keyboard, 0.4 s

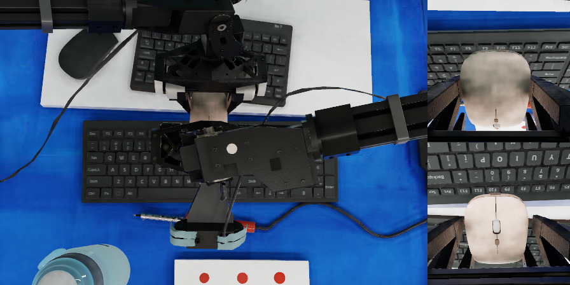R 23 653 132, 0 97 26, -100 0 1, 62. L 25 661 193, 1 96 -26, 100 -1 -1, 52. Camera 764, 5 98 20, 100 -5 0

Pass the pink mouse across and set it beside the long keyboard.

R> w2 x25 L> x15
